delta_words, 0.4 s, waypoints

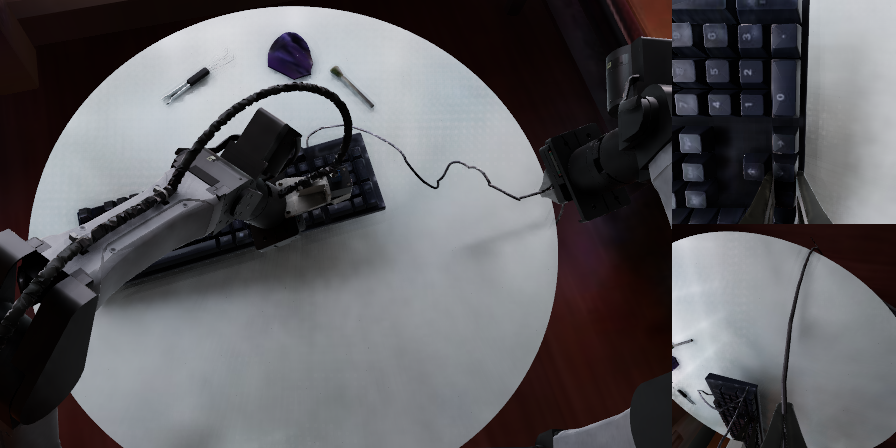R 301 672 322, -15 97 18, 37 23 -90, 2. L -15 807 331, 40 90 17, 28 6 -96, 17. Camera 868, 5 93 37, 100 -5 0

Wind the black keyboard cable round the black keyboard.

R left 55 down 9 near 31 tipaway 2 ccw 9 tipleft 6 close 2 L right 42 up 3 away 55 ccw 7 close 17
